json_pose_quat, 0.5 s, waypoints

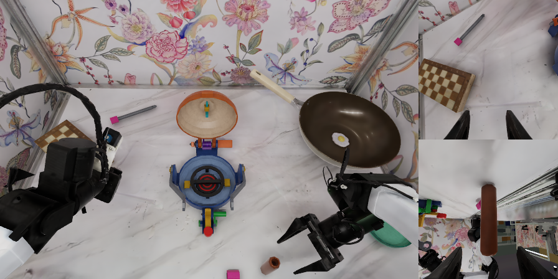R 119 -183 103, -31 74 -60, -92 -38 0, 64. L 296 242 168, 71 -1 -70, -29 -91 -29, 43. Camera 8 8 696, 58 -1 -81, 0 -100 1
{"right": {"position": [0.119, -0.183, 0.103], "rotation": [0.247, -0.744, 0.498, 0.371], "gripper": 0.064}, "left": {"position": [0.296, 0.242, 0.168], "rotation": [0.078, -0.901, 0.195, -0.379], "gripper": 0.043}}

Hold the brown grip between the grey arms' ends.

{"right": {"position": [0.124, -0.163, 0.086], "rotation": [0.261, -0.732, 0.517, 0.359], "gripper": 0.065}, "left": {"position": [0.421, 0.304, 0.157], "rotation": [0.075, -0.856, 0.387, -0.334], "gripper": 0.044}}
